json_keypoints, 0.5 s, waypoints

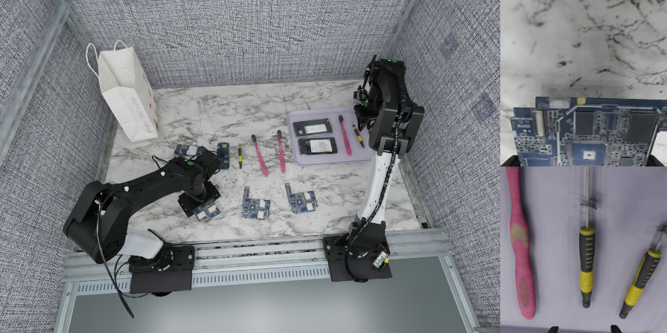R 422 -428 73, -15 -2 -99, 13 -99 0, 30. L 161 178 49, -1 0 -100, 53 -85 0, 74. Camera -169 23 902, 48 -1 -88, -6 -100 -2
{"right": {"points": [440.5, -425.7, 191.6, 418.7, -402.9, 73.2, 425.3, -452.4, 73.0]}, "left": {"points": [161.6, 178.2, 168.5, 185.6, 138.4, 48.4, 135.6, 217.6, 48.7]}}

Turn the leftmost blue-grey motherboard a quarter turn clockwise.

{"right": {"points": [440.6, -425.6, 191.6, 418.7, -402.4, 73.1, 425.4, -452.7, 72.9]}, "left": {"points": [185.8, 172.3, 172.7, 165.8, 135.4, 52.8, 209.7, 206.1, 52.6]}}
